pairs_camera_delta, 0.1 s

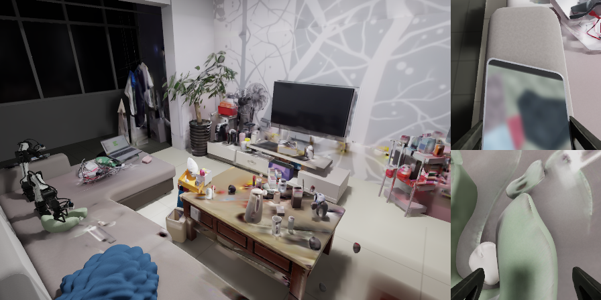R -1292 548 1929, 36 83 43, 37 29 -88, 93. L -2090 72 2736, 42 48 77, 77 27 -58, 81. Camera 1367, 0 -92 -39

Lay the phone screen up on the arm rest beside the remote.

R: position x=+0 y=+20 z=+5 rotation rx=+1.8 ry=-1.3 rz=+1.8 grip=+1 | L: position x=-3 y=+13 z=+9 rotation rx=-1.3 ry=+0.0 rz=-0.9 grip=-41
